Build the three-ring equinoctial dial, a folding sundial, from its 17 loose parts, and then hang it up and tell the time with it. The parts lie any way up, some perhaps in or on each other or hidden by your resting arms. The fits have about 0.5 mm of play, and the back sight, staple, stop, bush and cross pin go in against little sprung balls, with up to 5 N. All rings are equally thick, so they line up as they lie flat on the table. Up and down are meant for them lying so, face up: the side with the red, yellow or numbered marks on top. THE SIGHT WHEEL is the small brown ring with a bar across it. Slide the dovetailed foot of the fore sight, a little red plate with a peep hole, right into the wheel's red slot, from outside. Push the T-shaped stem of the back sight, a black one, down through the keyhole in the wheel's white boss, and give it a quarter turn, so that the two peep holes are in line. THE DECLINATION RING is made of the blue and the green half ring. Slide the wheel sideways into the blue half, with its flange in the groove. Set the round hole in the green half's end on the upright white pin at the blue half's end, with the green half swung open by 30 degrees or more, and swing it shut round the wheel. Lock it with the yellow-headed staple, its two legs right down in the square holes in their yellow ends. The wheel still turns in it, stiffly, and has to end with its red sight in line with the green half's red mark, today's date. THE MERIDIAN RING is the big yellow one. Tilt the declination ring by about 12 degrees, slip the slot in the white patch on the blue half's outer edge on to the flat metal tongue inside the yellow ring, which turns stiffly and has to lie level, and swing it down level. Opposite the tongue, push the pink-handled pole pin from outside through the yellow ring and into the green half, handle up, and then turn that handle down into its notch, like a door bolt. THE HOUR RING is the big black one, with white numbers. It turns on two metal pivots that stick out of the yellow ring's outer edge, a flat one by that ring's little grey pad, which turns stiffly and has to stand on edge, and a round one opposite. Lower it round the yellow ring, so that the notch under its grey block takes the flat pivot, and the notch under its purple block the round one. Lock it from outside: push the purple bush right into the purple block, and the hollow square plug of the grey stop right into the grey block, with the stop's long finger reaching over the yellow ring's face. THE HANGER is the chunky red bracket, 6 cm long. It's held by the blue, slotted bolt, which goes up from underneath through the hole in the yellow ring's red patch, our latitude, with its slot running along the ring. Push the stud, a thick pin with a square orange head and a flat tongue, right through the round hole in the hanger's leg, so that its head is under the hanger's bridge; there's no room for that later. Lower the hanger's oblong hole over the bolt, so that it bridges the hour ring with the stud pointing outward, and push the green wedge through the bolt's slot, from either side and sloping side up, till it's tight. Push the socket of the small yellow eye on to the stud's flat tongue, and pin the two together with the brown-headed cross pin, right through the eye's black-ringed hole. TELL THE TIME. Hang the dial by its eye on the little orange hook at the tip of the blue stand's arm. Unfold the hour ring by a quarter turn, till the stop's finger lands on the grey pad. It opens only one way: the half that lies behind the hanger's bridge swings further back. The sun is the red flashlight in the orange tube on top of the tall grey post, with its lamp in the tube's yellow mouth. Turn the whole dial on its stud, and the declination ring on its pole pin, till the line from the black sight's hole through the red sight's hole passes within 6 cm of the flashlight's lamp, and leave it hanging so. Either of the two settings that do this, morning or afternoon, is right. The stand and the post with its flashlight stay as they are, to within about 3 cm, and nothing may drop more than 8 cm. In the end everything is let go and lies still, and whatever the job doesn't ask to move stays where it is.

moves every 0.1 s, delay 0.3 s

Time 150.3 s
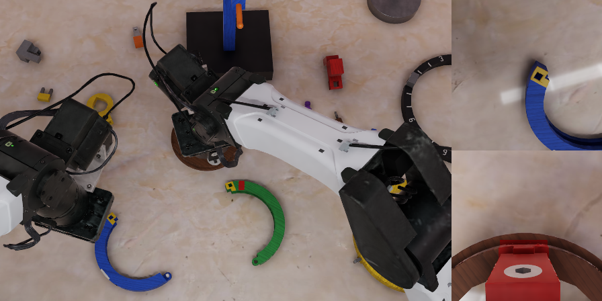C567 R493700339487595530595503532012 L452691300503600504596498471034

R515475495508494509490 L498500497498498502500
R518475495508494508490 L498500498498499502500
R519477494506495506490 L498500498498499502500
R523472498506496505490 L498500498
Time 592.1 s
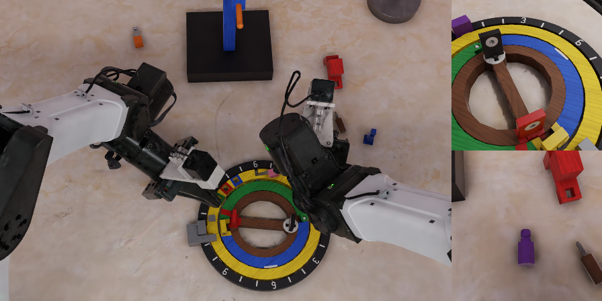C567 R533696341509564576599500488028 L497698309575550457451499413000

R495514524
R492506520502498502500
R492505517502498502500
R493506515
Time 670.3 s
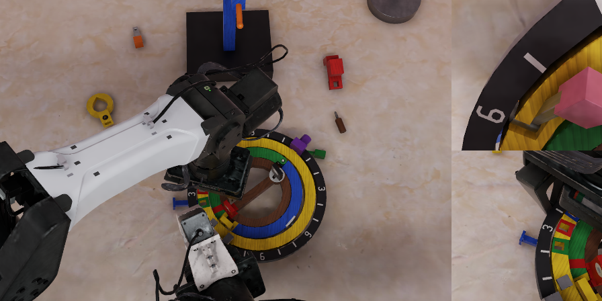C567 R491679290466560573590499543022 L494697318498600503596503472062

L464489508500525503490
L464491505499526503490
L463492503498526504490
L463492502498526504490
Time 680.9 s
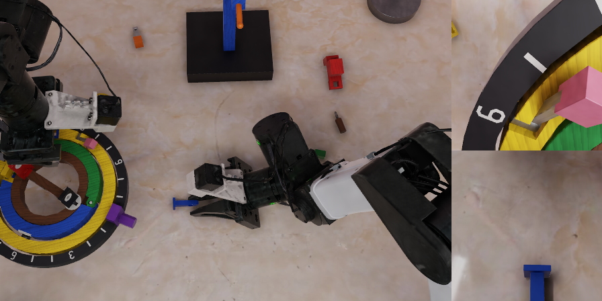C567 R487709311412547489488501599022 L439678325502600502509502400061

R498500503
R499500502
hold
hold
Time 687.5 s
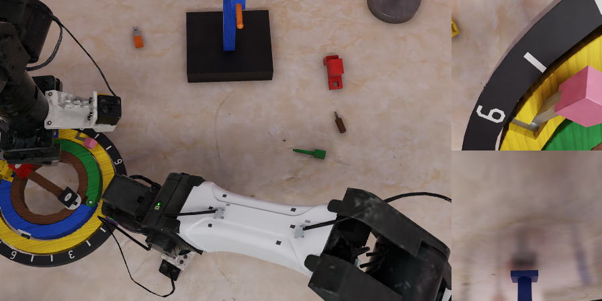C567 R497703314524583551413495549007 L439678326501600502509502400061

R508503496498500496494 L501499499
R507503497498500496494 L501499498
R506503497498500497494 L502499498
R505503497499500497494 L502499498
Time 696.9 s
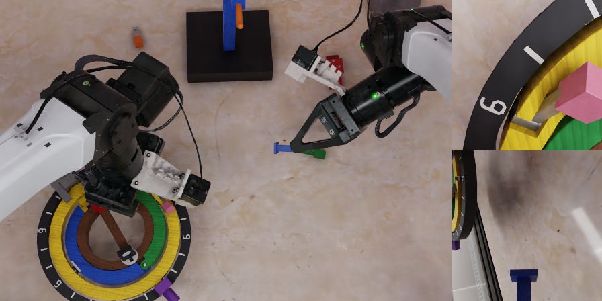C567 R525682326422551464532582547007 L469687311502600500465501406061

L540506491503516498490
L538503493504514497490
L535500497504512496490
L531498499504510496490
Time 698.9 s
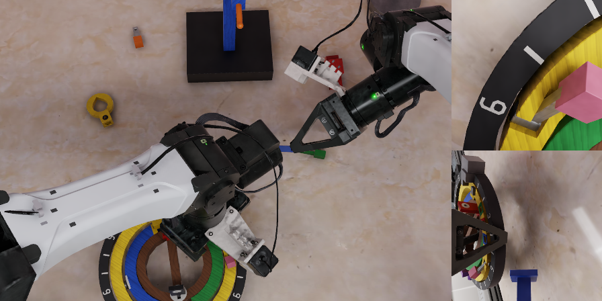C567 R525682326422551464532582547007 L494697299501600498433499426061

L503498502
hold
hold
hold
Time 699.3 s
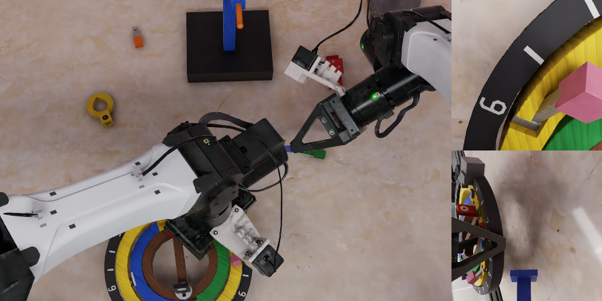C567 R525682326422551464532582547007 L496695300503600500432502427061

R499502499496501496494 L494500499498500499490
R497504497493502493494 L488500499495500499490
R495506496489504488494 L478500498492500498490
R493506494485505485494 L469501498490499498490
R491507495484506483494 L467500496490499499490
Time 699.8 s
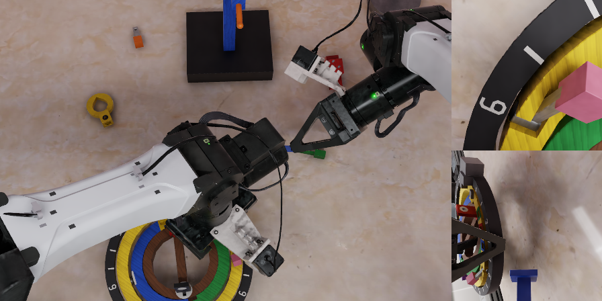C567 R525682327422551464534583545007 L497695300504600500431502428061

R492507495483507481494 L473496494492500498490
R492508494483508480494 L484493492494501498490
R493508493483509479494 L489493490496501498490
R493508493483510479494 L491494490496500499490
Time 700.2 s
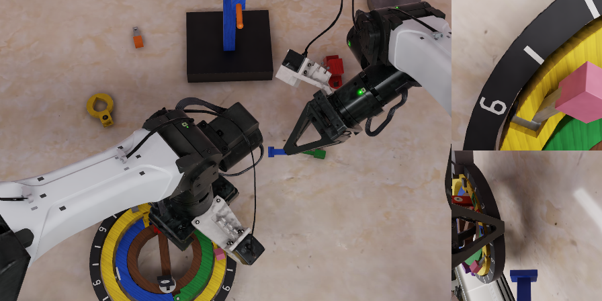C567 R523684326428556460546583533007 L490697302504600492432497427061

R493508494484510478494 L491494491497499500490
R493508494484511478494 L491494492
R493508494485511478494 L490494492
R494508494486512478494 L491495493
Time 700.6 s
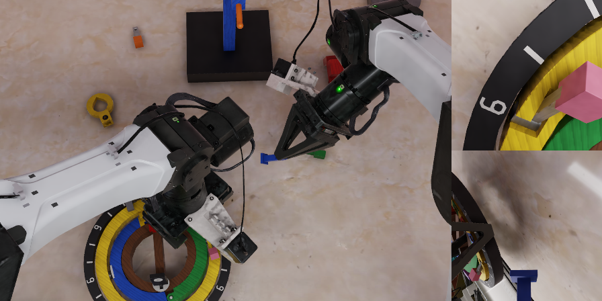C567 R520686324435562456563576516007 L489697301506599490431497428061

R494508494487513477494 L494498496
R493508494488513477494 L497500498
R493508495489513477494 L499502499
R493508495490514477494
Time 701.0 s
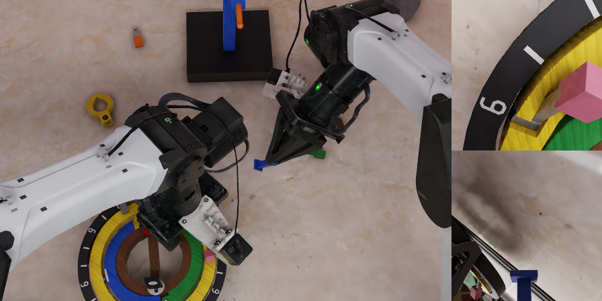C567 R517688323444568453577563498007 L487695300506599488431496427061

R494509495490514477494
R494509495491515476494
R494509496492515476494
R494508495493516476494
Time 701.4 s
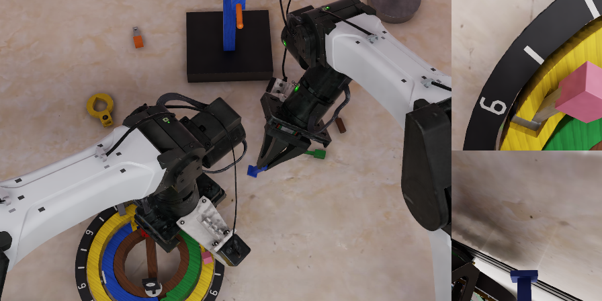C567 R514690322452573451588545482007 L486695299506599488432495427061

R495508495494516477494
R494508496495516478494
R494509497496516479494
R495513498498513482494
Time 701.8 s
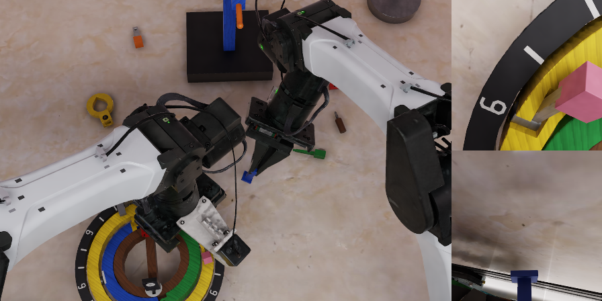C567 R510692320462578451591524467007 L486695299506599488432495427061

R497516499499510485494
R499518501500507490494
R500519503501504494494
R500517503502502497494
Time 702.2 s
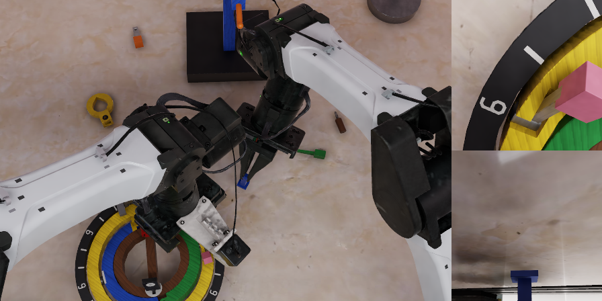C567 R508694319470582451589506454007 L486695299506599488432495427061

R501514501
R501514500
R501515500
R501514500
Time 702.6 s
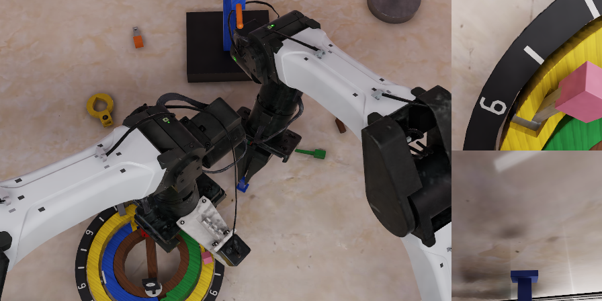C567 R507698319472583452587501450007 L486695299506599488432495427061

R502514499
R502514499
R502512499
R501510499
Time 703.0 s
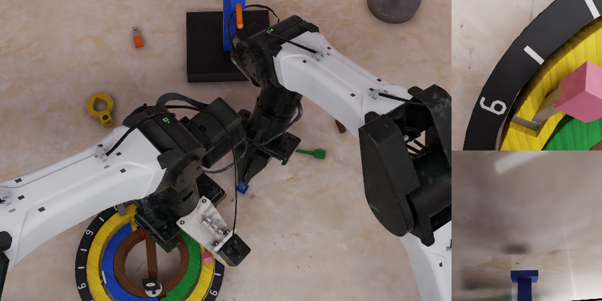C567 R507700319471583452587501450007 L486695299506599488432495427061

R501508500
R502507499
R502507499
R502507499
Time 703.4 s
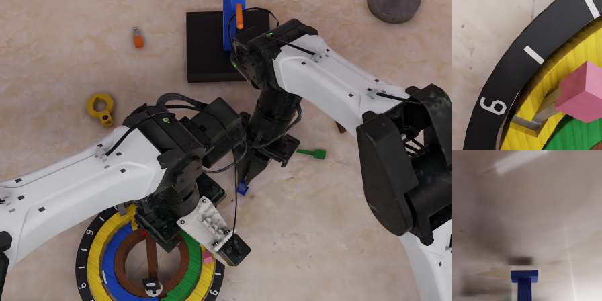C567 R507702319471583452586501450007 L487695299506599488432495427061

R502505499
R501503499
hold
hold
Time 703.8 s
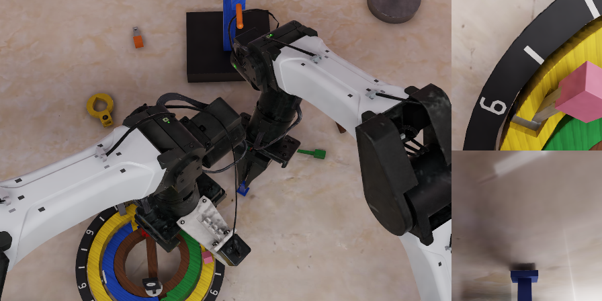C567 R508703319472584453587501450007 L487695299506599488432495427061

hold
R500500500499500500518
R500500500499500500518
R500500500499500500514
hold
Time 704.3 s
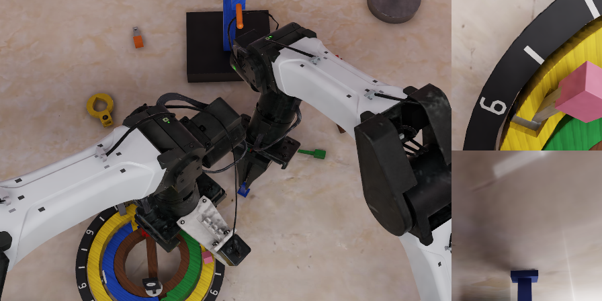C567 R508704319473584453587500450009 L487695299506599488432495427061

hold
hold
R502493502
R505487504499500499500
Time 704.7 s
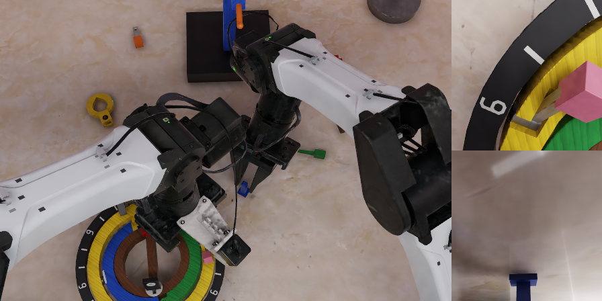C567 R508704319473584452587499450024 L487695299506599488432495427061

R507480508499499500500
R509475511
R512476512500496504500
R515478511500494508500
R516485505500490512500
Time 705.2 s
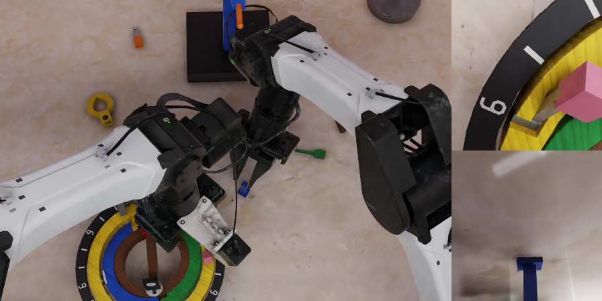C567 R508700321473584453587500451024 L487696299506599488432495427061

R514489502500487517500
R512491499501485521500
R511492497501484523500
R511492496503485524500
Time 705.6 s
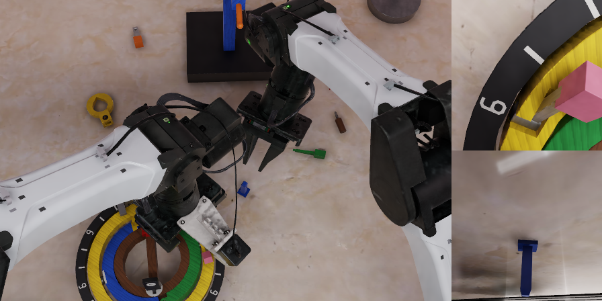C567 R512695325470583453589507455024 L487696299506599488432495427061

R509489498505485526500
R509488499507486527500
R507484502509487529500
R507483502511488529500
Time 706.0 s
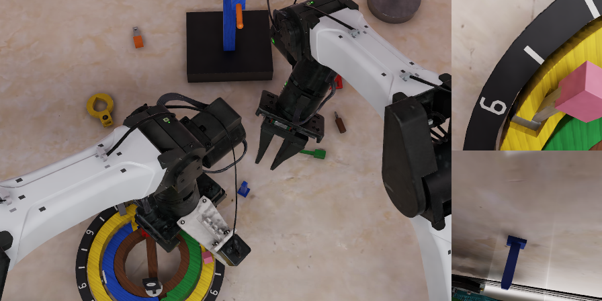C567 R516696325462577448592524468024 L487696299506599488432495427061

R506481503513488529500
R506480504515489530500
R505479505517490530500
R506479505518491530500
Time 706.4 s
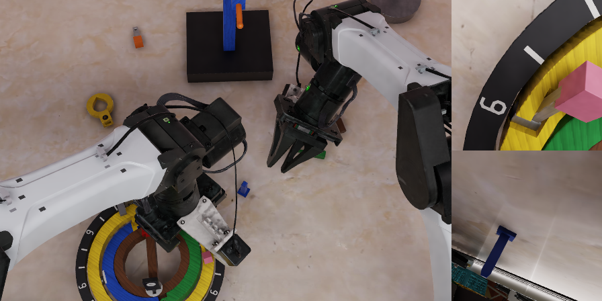C567 R521697324452569446587544479024 L487696299506599488432495427061

R506479506519492530500
R505480507521493529500
R505480507522493529500
R505480506523494528500
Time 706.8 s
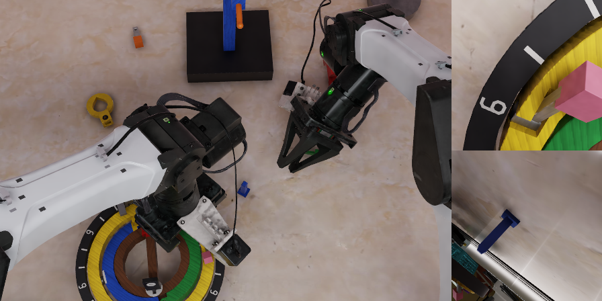C567 R524696324442562447576564492024 L487696299506599488432495427061

R505480507523495528500
R506480507524496527500
R506480508525497527500
R506480508526498526500
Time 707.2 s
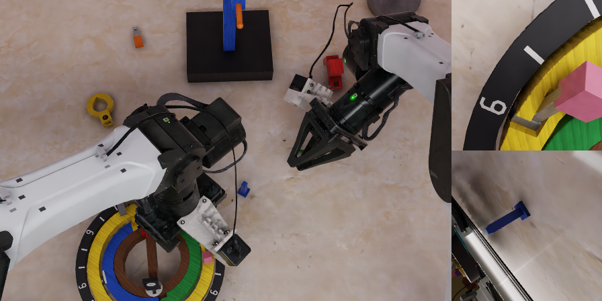C567 R528695324432555451560580507024 L487696299506599488432495427061

R505480508525499524500
R503480507522499520500
R503481507520500518500
R503481506520501517500
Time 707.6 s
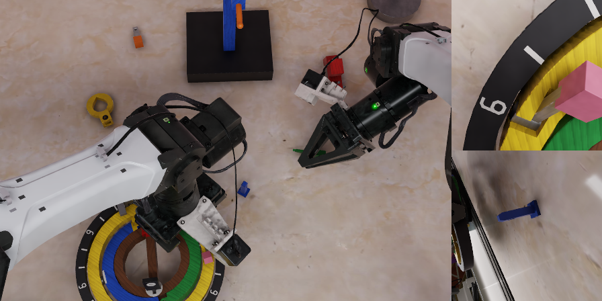C567 R531694325424549457544587521024 L487696299506599488432495427061

R504482506518502515500
R503482506516502513500
R502482507515502512500
R501483505512502510500
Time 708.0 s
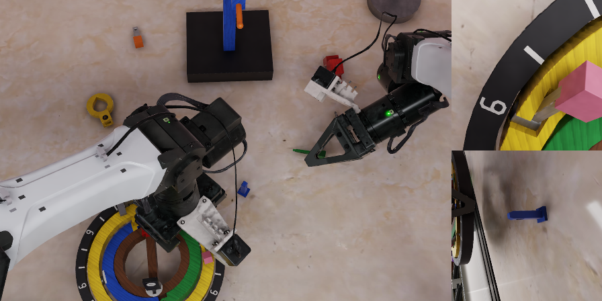C567 R533693325418543463530589535024 L487696299506599488432495427061

R500484504509502508500
R499484504508502506500
R499484504506502505500
R499485504506502505500
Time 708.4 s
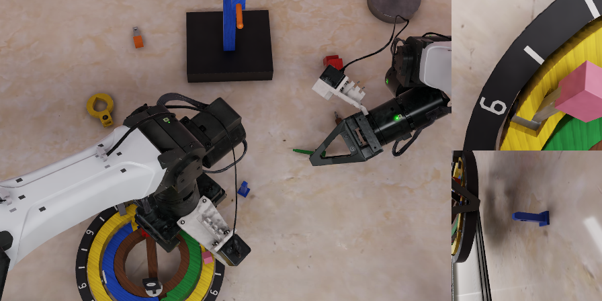C567 R534693326415540466525587542024 L487696299506599488432495427061

R499485504505503505500
R499486503504503504500
R500490502503502502500
R500496502
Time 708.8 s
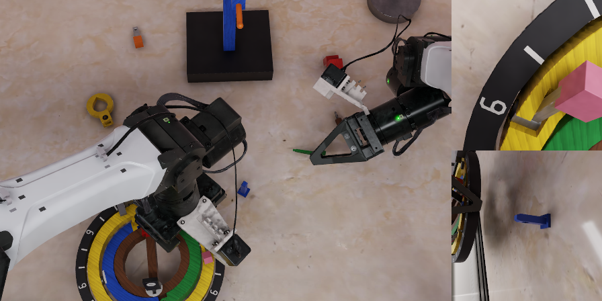C567 R534692326414539467522586545024 L487696299506599488432495427061

hold
R500503500
R500503500
R500503500
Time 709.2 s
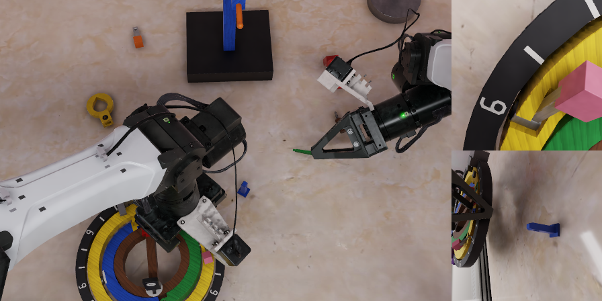C567 R534688327412538470521585548024 L487696299506599488432495427061

hold
hold
hold
hold
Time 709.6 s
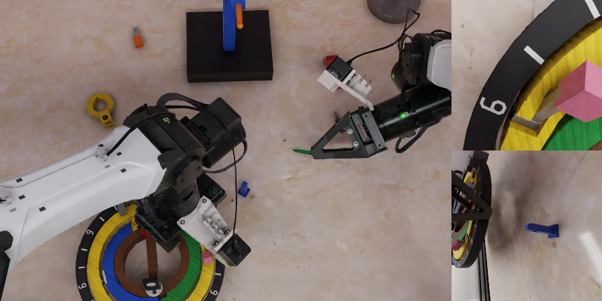C567 R534689327412538471521585548024 L487696299506599488432495427061

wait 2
L509499503
L518499506499501500490
L529498511
L536494514
L539492513501502499490
L538492511
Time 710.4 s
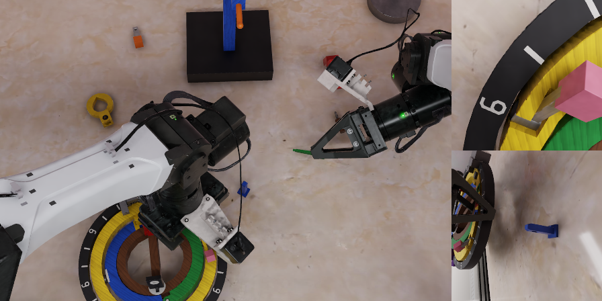C567 R534689327412538471521585548024 L488697301504599486432493427061

L525494505
L520495505499502500490
L516495504
L518495506
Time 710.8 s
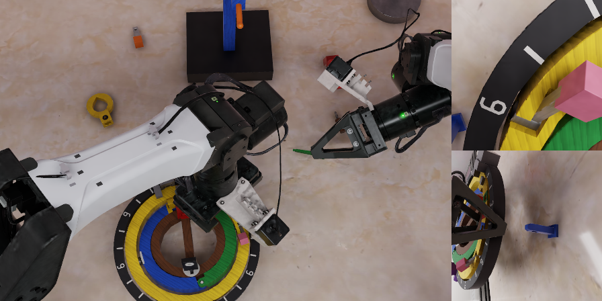C567 R534689327412538471521585548024 L500696307506599488431495427061

L515495507
L511496506
L508495506
L507496505
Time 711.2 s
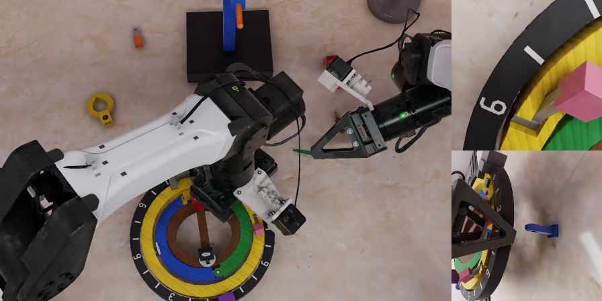C567 R534689327412538471521585548024 L505697310505599487431494427061

L507495503500502499490
L507495505
L507495506
L508496508
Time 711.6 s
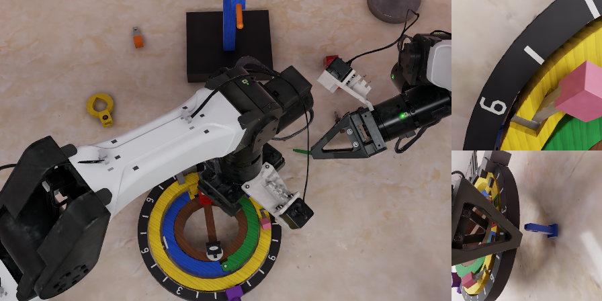C567 R534689327412538471521585548024 L507697312505599487431494427061

L505496506
L503496504
L502495501
L502494500
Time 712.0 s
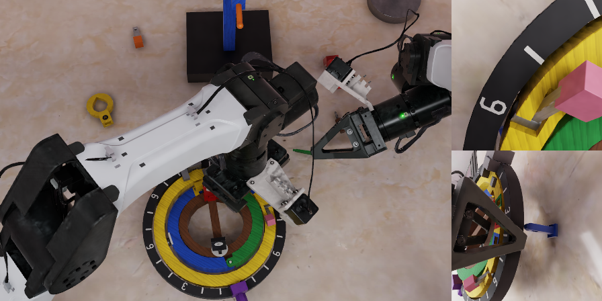C567 R534689327412538471521585548024 L509697314505599487431494427061

L503494500
L503495501
L503495501
L502497500
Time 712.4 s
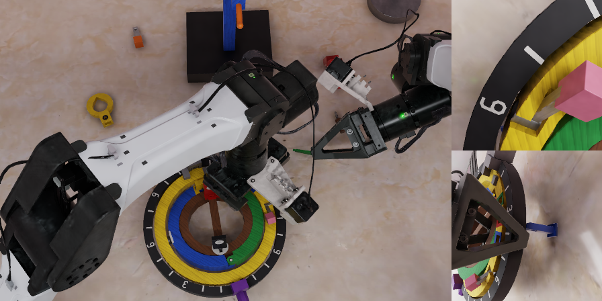C567 R534689327413538470521585548024 L509697314505599487432494427061

hold
hold
hold
hold
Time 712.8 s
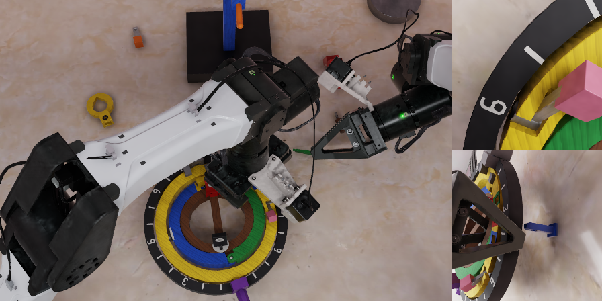C567 R534689327413538470521585548024 L509696315505599488430495428061

hold
R501501500505500502500 L503503499501500499490
R502502500510500503500 L504505498
R503502496517500504500 L503508497
R505498495522501506500 L502511497
R506492496528502507500 L500510497
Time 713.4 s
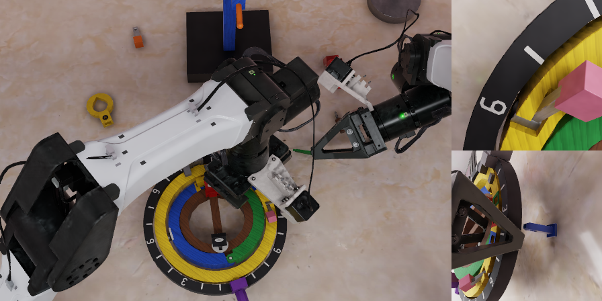C567 R534690327413539471521585549024 L509696314505599487430495429061

R505487500532502508500 L501506498
R504487501534502509500 L502503499
R504489501533502510500 L501503499
R504490500533502510500 L501503498
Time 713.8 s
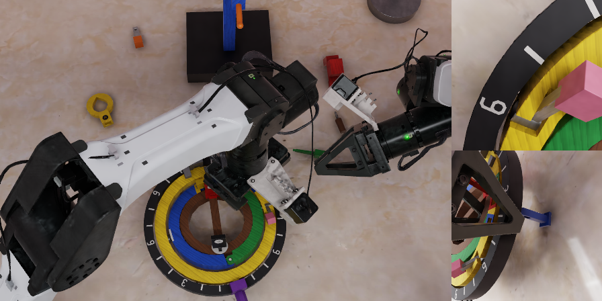C567 R536693322412540476519578559024 L509698314505599487430495429061

R504490500533502510500 L501502498
R504488500534502510500 L501499499
R504487501535501510500 L502497499
R504487501535501510500 L501497499
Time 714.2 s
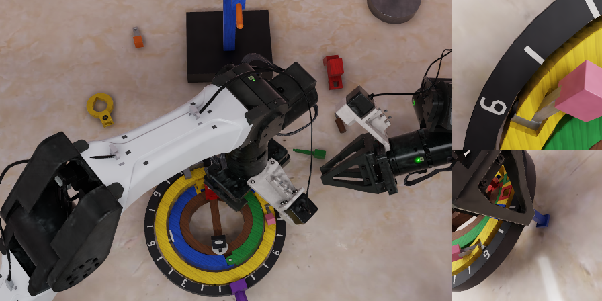C567 R538693319409540487517562576024 L509699314505599487430495429061

R504487500534501510500 L501497499
R504487499533501510500 L500497500
R504487499532501509500 L500497500
R503487501527501508500 L500497500
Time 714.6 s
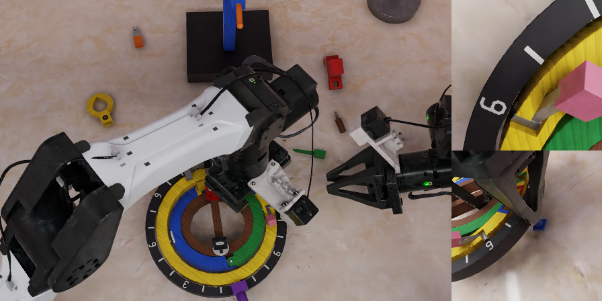C567 R540693316407537499515542590024 L510700314506599488430495429061

R502487501524501507500 L500497500
R502487501523501507500 L500497500
R502487499521501507500 L500497500
R502487499519501506500 L500497500
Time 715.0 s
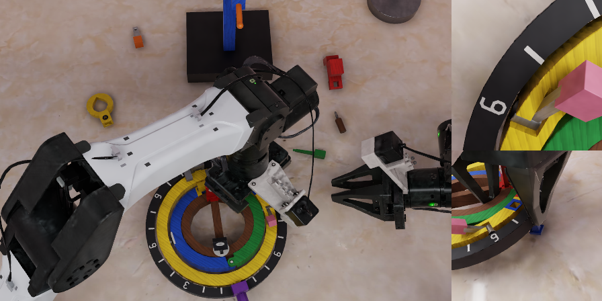C567 R541693314405531507515522596024 L510700314506599488430495428061

R502488500517501506500 L500497500
R501488501514501505500 L500497501
R501488502511500504500 L500498500
R500488502509500504500
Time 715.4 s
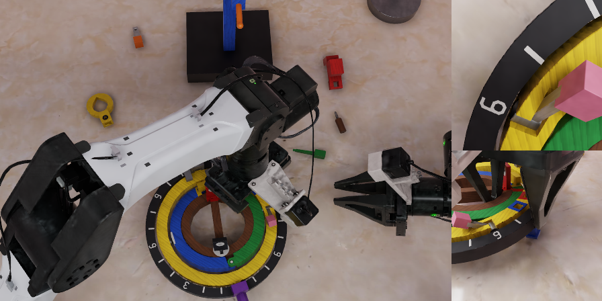C567 R542693312405527512515509598024 L510700314506599488430495428061

R500488502507500503500
R499488502505501504500
R499488502505501503500
R500490502504501503500
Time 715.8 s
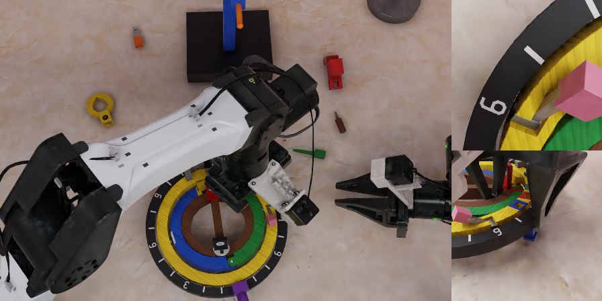C567 R542693312404526513515503599024 L510699314506599488430496428061

R500494501
hold
hold
hold
